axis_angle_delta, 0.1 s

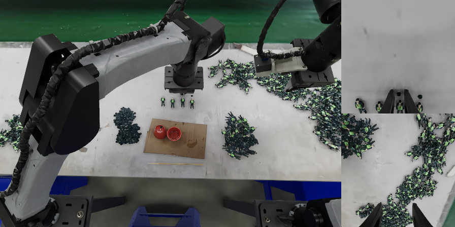R 313 -273 123, 5 5 -100, 100 2 6, 43. L 337 -23 14, 5 1 -100, 0 -100 -1, 16. Camera 58 -4 548, 36 3 -93, 2 -100 -2

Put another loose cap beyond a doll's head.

right position: 0.0 0.0 0.0; rotation: 0.95 0.27 0.15 0.1; gripper: 4.3
left position: 0.4 -0.3 3.5; rotation: -0.75 -0.63 -0.20 4.0; gripper: 1.7
